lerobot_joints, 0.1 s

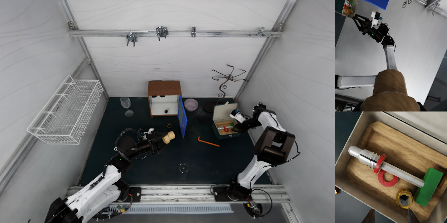R joints -26 107 84 -60 -24 -62, 370 -407 102, 28 31 -91, 62 -78 -7, 37. L joints -33 46 24 26 36 -114, 197 64 285, 37 -93 6, 34 19 92, 54. Camera -130 65 883, 64 -1 -77, -1 -100 1
{"right_j1.pos": -25.7, "right_j2.pos": 107.5, "right_j3.pos": 84.2, "right_j4.pos": -59.9, "right_j5.pos": -24.1, "right_j6.pos": -61.9, "right_grip.pos": 39, "left_j1.pos": -33.0, "left_j2.pos": 46.2, "left_j3.pos": 24.0, "left_j4.pos": 25.7, "left_j5.pos": 35.8, "left_j6.pos": -114.5, "left_grip.pos": 57}

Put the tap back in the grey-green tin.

{"right_j1.pos": -25.9, "right_j2.pos": 106.1, "right_j3.pos": 82.7, "right_j4.pos": -51.1, "right_j5.pos": -25.7, "right_j6.pos": -56.3, "right_grip.pos": 40, "left_j1.pos": -33.0, "left_j2.pos": 46.2, "left_j3.pos": 24.0, "left_j4.pos": 25.6, "left_j5.pos": 35.8, "left_j6.pos": -114.5, "left_grip.pos": 13}
